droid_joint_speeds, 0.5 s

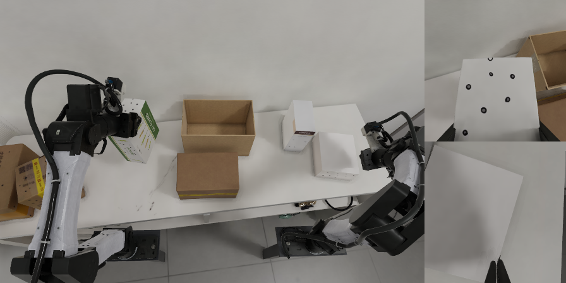R joints -45 84 60 -45 -18 -52, 264 -500 129, 46 -2 -89, 15 -98 10, 0. L joints -1 71 82 -60 11 6, 318 270 304, 64 -20 -74, -22 -97 7, 65. Camera -83 45 920, 46 -3 -89, -3 -100 2

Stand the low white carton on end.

[-0.05, -0.06, -0.11, 0.10, -0.06, -0.09, 1.00, -0.59, 0.24, 0.36, -0.04, -0.45, -0.44, 0.36]
